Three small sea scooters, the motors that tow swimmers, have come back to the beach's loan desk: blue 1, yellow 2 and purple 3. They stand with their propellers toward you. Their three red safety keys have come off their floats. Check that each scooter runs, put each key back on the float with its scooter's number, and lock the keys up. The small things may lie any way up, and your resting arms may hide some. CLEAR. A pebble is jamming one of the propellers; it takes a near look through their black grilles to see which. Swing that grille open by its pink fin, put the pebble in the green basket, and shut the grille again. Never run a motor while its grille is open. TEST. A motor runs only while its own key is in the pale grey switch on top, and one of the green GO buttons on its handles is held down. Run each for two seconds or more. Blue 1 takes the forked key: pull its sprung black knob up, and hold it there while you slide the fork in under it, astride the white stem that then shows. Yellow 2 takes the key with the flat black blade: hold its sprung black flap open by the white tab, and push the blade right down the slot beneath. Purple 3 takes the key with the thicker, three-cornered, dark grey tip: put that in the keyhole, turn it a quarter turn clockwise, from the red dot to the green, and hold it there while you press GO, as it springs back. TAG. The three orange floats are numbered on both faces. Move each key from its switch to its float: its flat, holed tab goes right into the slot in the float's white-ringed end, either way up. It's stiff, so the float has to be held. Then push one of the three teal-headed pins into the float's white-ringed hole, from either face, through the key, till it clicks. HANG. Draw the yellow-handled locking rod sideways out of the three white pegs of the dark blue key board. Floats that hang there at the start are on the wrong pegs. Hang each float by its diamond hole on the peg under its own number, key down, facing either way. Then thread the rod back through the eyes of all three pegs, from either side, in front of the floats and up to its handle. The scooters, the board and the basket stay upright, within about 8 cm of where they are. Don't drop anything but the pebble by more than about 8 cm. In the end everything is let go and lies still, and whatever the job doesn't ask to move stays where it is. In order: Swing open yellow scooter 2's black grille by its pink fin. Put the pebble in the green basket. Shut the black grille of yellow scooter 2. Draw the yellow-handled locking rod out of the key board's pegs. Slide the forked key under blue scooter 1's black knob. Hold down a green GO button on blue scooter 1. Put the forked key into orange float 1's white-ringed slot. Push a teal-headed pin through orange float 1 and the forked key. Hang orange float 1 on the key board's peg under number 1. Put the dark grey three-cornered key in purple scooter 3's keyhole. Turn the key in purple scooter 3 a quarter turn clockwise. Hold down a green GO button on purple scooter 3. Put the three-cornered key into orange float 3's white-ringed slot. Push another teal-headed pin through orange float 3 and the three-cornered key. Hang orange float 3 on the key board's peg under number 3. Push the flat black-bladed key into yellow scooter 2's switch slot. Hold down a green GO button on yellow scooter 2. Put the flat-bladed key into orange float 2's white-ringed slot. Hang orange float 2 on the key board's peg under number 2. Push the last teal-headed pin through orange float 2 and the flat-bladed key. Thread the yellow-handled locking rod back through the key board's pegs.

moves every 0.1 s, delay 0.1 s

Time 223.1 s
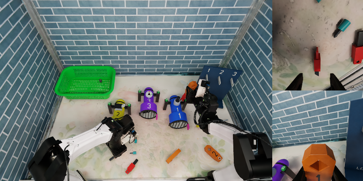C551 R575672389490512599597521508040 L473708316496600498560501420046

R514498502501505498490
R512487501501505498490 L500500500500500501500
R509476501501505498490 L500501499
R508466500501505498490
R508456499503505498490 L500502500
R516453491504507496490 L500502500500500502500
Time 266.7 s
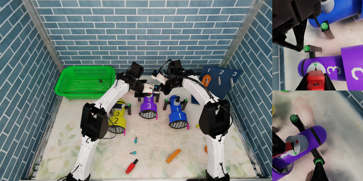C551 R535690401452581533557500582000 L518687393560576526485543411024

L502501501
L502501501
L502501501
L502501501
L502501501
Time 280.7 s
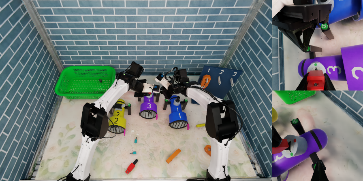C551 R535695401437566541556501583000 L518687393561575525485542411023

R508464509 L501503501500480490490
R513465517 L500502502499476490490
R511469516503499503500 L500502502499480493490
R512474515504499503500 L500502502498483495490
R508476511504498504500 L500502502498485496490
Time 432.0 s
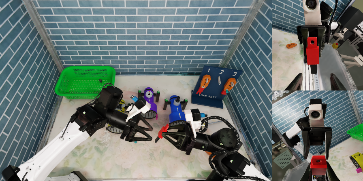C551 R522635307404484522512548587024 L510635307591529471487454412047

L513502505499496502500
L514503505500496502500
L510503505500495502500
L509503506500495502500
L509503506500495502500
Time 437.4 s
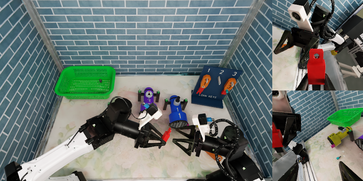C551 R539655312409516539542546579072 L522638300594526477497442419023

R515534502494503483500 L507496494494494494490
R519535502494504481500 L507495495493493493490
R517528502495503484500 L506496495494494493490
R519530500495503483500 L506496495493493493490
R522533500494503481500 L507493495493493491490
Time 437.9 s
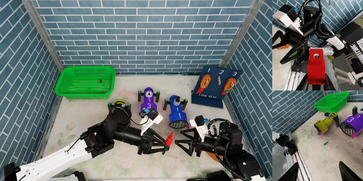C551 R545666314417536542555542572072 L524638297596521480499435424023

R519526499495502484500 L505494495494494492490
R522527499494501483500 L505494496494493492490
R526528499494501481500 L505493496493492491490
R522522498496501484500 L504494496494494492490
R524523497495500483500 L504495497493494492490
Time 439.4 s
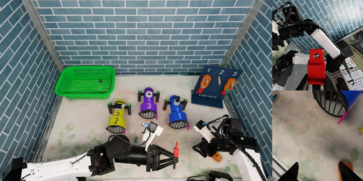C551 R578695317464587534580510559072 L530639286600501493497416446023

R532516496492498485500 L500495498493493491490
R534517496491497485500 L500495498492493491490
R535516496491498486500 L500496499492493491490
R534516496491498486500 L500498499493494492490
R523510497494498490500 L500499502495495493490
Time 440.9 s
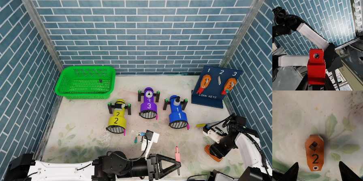C551 R602708316497599513580495560072 L531637282599487504489409461023

R500505492495500501500 L499505500
R498504492496500502500 L499505501
R497503492496500503500 L499505501
R496503492496500503500 L499506501
R495503492496501504500 L500505501
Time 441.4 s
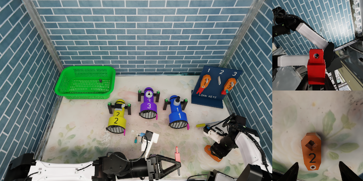C551 R603708316499599511579494561072 L531637282599486505489408462023

R495502493496501503500 L500502500
R495502493497500503500
R496501495498500503500
R496500497
R497500499
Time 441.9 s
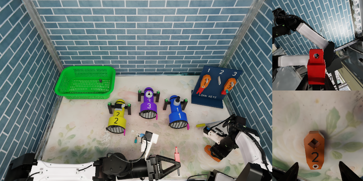C551 R603709315497600508580497561072 L531638282599485505488408462023

R498500500
hold
hold
hold
hold
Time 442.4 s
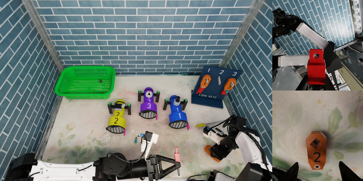C551 R602709314495600508580499561072 L531638282599485505488408462023

R498504501
R497508502501499500500
R496512502
R496513504
R497512506
R498511507503500499500
R500508507503500499500
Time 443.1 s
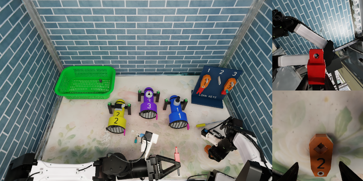C551 R601713313494600506579501562072 L531638282599485505488408462023

R500507507
R500507507
R500507506
R500508505
R500509506
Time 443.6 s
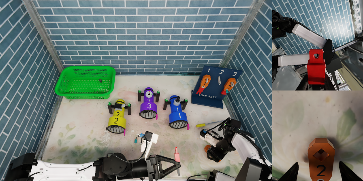C551 R600716314494600507578500562072 L531638282599485505488408462023

R500508505
R500505505
R501502506
R501501505
R500501504
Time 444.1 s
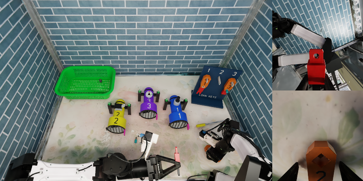C551 R600718314495600508578500562072 L531638282599485505488408462023

R500501503
hold
hold
hold
hold
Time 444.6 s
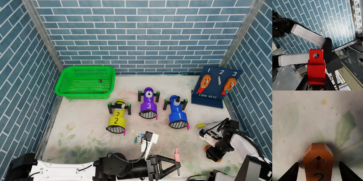C551 R600719315495599509579498562072 L531638282599485505489408462023

hold
R499500499500500500460
R499500499500500500460
R500500500500500500460
R500499500500500500461
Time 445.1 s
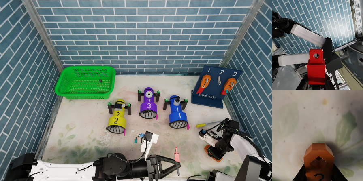C551 R600719315495599509579498562040 L531638282599485505489408462023

R500499500500500500462
R500499500500500500462
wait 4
R500495500
R500490500
R499479502501501501490
R498469506503502501490
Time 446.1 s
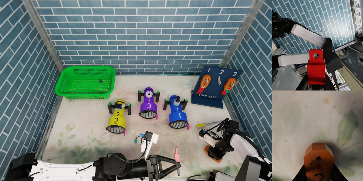C551 R600718314495600508579499562040 L531638282599485505489408462023

R492465517508505504490
R485466523510508507490
R478470527512510511490
R474471531513512513490
R479476528512511511490
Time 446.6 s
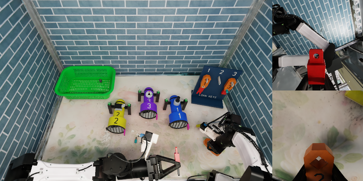C551 R596708321490598518582498557040 L531638282599485505489408462023

R477473529512511513490
R477470532513511514490
R478470531514510513490
R476466531514510514490
R474464530514510516490
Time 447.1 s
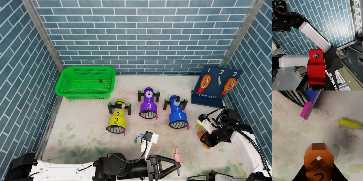C551 R587701328478593530588506547040 L531638282599485505489408462023

R475464529513508515490
R474461528513508517490
R471458526512507518490
R473459525512506518490
R471456523512505519490
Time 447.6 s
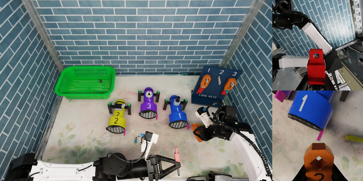C551 R576692334465585540590518540040 L531638282599485505489408462023

R470454520511505520490
R470454518510504519490
R470451516510503519490
R469450514509502520490
R471451512508501520490
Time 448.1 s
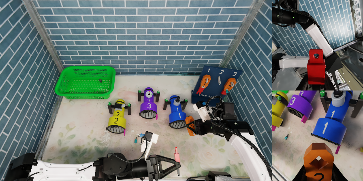C551 R565681337450573546586535537040 L531638282599485505489408462023

R470449509508500520490
R470447506507499521490
R470447504507498520490
R471445501506497521490
R471444498505497521490
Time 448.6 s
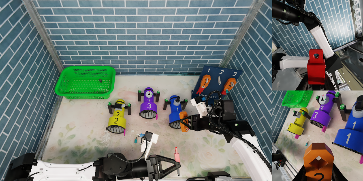C551 R554669337435560546576554537040 L531638282599485505489408462023

R473446497505496520490
R473445493505495519490
R474444490504494519490
R475445489504494519490
R477444486503493519490 L500499503
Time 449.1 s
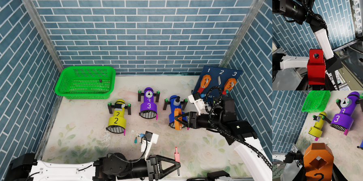C551 R544656332421546540560570538040 L531638282599485505489408462023

R478445483502492519490 L499498506
R479445482502491518490 L499498509
R481445478502490517490 L499496510500500499490
R482446476501489516490 L499495510
R485449476502490515490 L499495509
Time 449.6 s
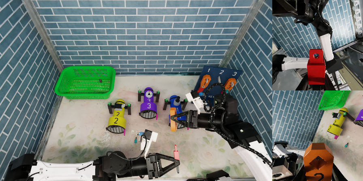C551 R536644325410532529541583537040 L531638284599485506489408461023

R489458483503493512490 L500494506
R493463485504494510490 L500494505
R494465487504494509490 L500493504
R495466487505494508490 L500492505
R495467488506494508490 L500492505
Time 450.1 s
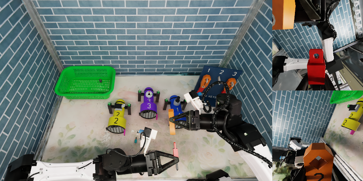C551 R532635318405523519528590534040 L530638286599486506489409461023

R497470489507495507490 L501491504
R497472491507496507490 L500491504
R498473492507497506490 L500490504
R498473492508497506490 L501490504
R498473493508497506490 L501489504
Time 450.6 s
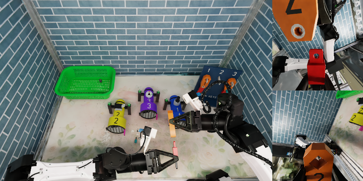C551 R531632314403520513523592532040 L530639287599486506490408461023

R498474493509498506490 L501489504
R499476496509499505490 L501489504
R500478498510499505490 L501489503
R500480500510500504490 L501489502
R500481500510500504490 L501489502
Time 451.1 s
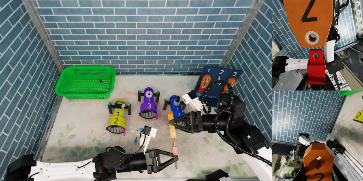C551 R530630312402518510520593531040 L530638287599486506489408461023

R500481501510500504490 L501491502
R500481501510500504490 L501496501
R501483500509500503490
R501488500506500502490
R501494500504500501490
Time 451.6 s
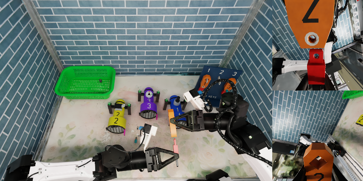C551 R530626312402514511517591537040 L530636288599484505487408462023

hold
R500501502
R500502501
R500502501
R500502501
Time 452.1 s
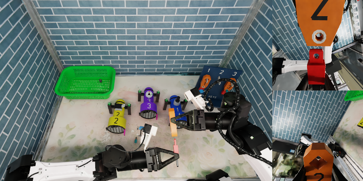C551 R530625312401513511516590540040 L530636288599484505488408462023

R500502501
R500502501
R500502501
R500502501
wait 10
L499499502500499500490
L499497504
L499497504
L499498503
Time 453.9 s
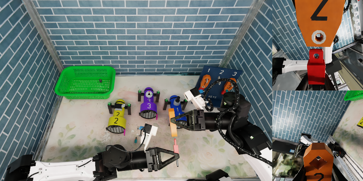C551 R530625312401513511517590539040 L530636288599485506488408462023

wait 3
L499498502501499499490
L499496504
L499496505501498499490
L499495505
L500496504
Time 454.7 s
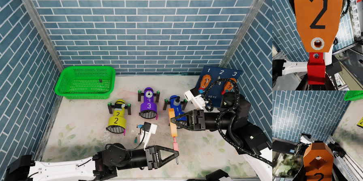C551 R530625312401514511517590539040 L530635290598484507488408462023

L500497505501498499490
L500498503
hold
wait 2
R500501497499499500490 L499496506501498499490
R499501494498497500490 L497493510501496499490
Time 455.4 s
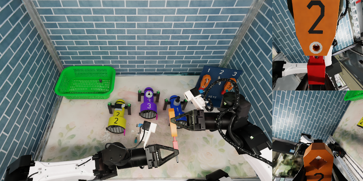C551 R530625312401514511517590539040 L530634291598484508488409461023

R499501491497496500490 L496489516501495499490
R499502489497495500490 L495487520501495499490
R499501490497496501490 L495487520501496498490
R499501490497495501490 L495486519501496497490
R499501487496494501490 L494486517500494496490
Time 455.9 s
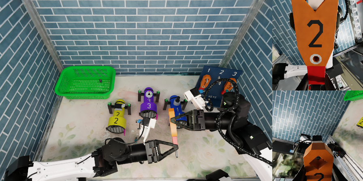C551 R530625313402514511517590539040 L530633294598485509490409460023

R499502483495493501490 L494483519500492495490
R499503481494492501490 L493481521500490494490
R499503479493490501490 L491479524500488493490
R499503478493490500490 L491479523500488493490
R499503478493490500490 L491478523500489492490
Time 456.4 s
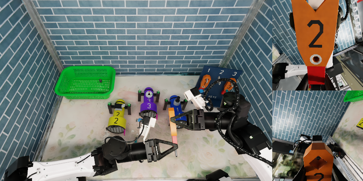C551 R530625313402513512517590540040 L530633295599486508490409460023

R500502483495493500490 L493483517500491494490
R500502487496494500490 L495486512500494495490
R501501490496496500490 L496488509500495496490
R501501490497496500490 L497489508500496496490
R501501492497497500490 L497490506500497497490
R500500494498498500490 L498492504500498498490
R500500496 L499494502500499498490
R501499497499499500490 L499495500500500499490
R501499499500500500490 L500497497500502499490
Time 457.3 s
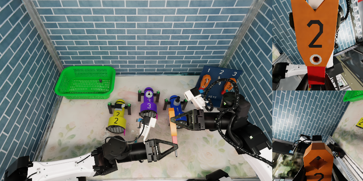C551 R530625313402514512517590539040 L530633295599486508490409461023

R500499499 L500498497
L500498497
L500498498
L500497498
L500497498
L500497498
L500498498
L500498498
L500497498
L500497498
L500498498
L500498499
L500498499
L500498499
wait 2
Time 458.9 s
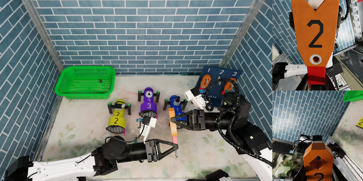C551 R530625313402514512517590539040 L530633295599486507490409461023

hold
L500499499500500500523
L500499499500500500523
L500499500500500501520
L500502502
L500505502
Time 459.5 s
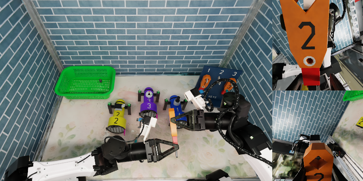C551 R530625313402514512518591538040 L530631294598484506487409460045

L500507502499499503500
L500507502499499503500
L499506502
L487508502
L475508502500498501500
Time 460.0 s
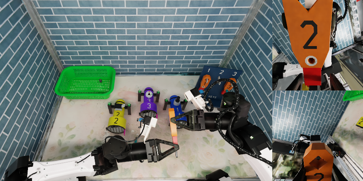C551 R530625313402514512518591538040 L530632294599485506489409461045

R501499501 L470514504500497504500
R501499502501501500490 L473521505500497508500
R508507508504505496490 L485536511499495516500
R515515513507509491490 L493551515499493523500
R522521517509512487490 L497561518498492527500
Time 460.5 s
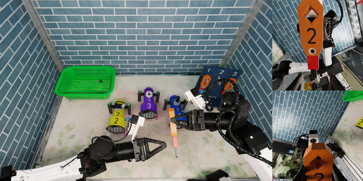C551 R531626313402515513519590540040 L520634296599490511495409459045

R525524517509513485490 L496563521499491529500
R519520510506509488490 L495547517500492522500
R519522509506509487490 L493543517500492521500
R522522510506509486490 L492541518501491521500
R519517509505508488490 L493532517501492517500
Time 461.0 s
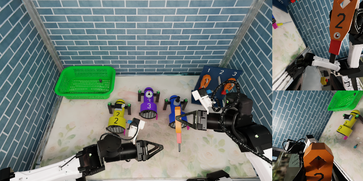C551 R538633319408527529538581545040 L519652301596519518525411462045

R522517509506508487490 L492535519501492519500
R524520509506508485490 L490540520501491521500
R521517507504507488490 L491532518502492518500
R524518508504507486490 L489536518502492520500
R526519508505507485490 L487538520502492522500
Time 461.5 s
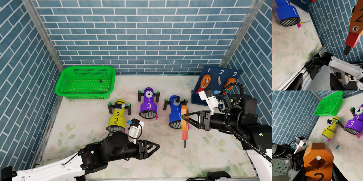C551 R546638324417537541554570546040 L516664306588540525547419464045

R522515506504506487490 L489531518501493518500
R525517506504506486490 L487535519501492520500
R528518507504506484490 L484538519501492522500
R524515505503505487490 L487530517502493518500
R527516505503505485490 L484533518502492520500
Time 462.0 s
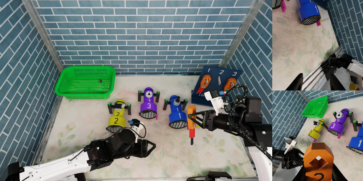C551 R556643328429547552570557544040 L513676311574560531567433468045

R531517505504505484490 L482535520502492522500
R525513503503504487490 L486527517502493518500
R527514504503504486490 L483531518501493520500
R531516504503504484490 L480534519501492523500
R539518506503506481490 L478539523501491526500
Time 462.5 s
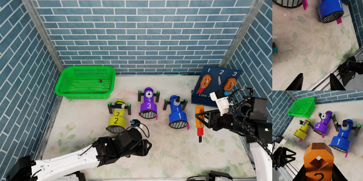C551 R566648331442555559581541542040 L509687316557574536582451472045

R543519507503506480490 L475543523501491529500
R529515502502503485490 L478531517501493522500
R528514501501502486490 L478527516502494521500
R527514501501502486490 L478525515502494519500
R528515501500503487490 L479526516502494520500
